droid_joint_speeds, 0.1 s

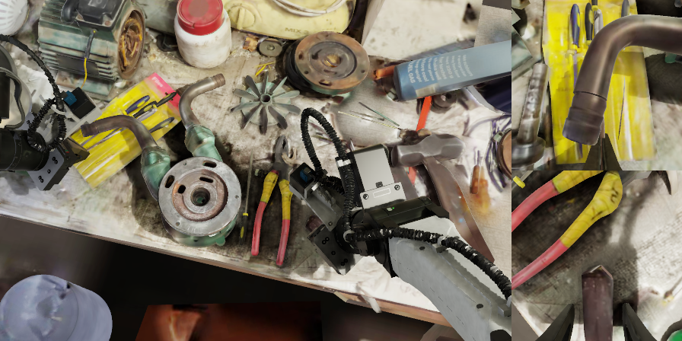R joints 30 105 59 -27 -9 -26, 306 -103 19, 16 28 -95, 84 -54 -1, 45. L joints 12 98 45 -15 27 44, 344 304 24, 42 -37 -83, -62 -78 3, 2. Camera 72 -44 806, 37 9 -93, 23 -97 0

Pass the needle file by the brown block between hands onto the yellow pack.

[0.00, 0.00, 0.00, 0.00, 0.00, 0.00, 0.51, 0.00, -0.01, -0.02, 0.02, 0.00, 0.01, 1.00]
